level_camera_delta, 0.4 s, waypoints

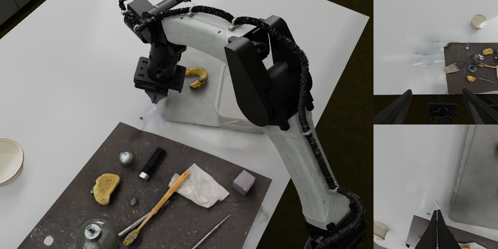R -70 749 532, -18 98 -5, 97 17 -15, 2. L -232 463 -83, -41 88 24, 50 0 86, 94. Camera 776, 0 85 53, 100 0 0

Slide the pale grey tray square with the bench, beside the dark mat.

R508514499501500501499 L500500500
